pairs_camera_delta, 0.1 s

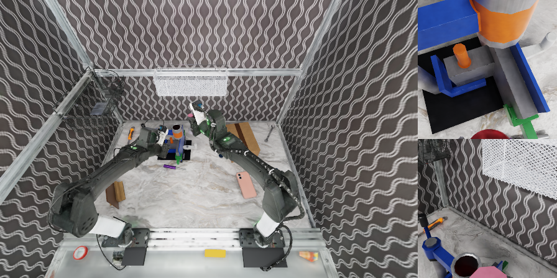R -81 -99 753, -64 -48 60, 76 -51 40, 22. L -225 42 859, 23 -6 97, 94 27 -21, 31. Camera 883, 1 -62 -79

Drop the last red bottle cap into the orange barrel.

R: position x=+0 y=+0 z=+0 rotation rx=-0.1 ry=+0.1 rz=+0.1 grip=-11 | L: position x=+18 y=-66 z=-28 rotation rx=+1.1 ry=+0.2 rz=+0.3 grip=-7
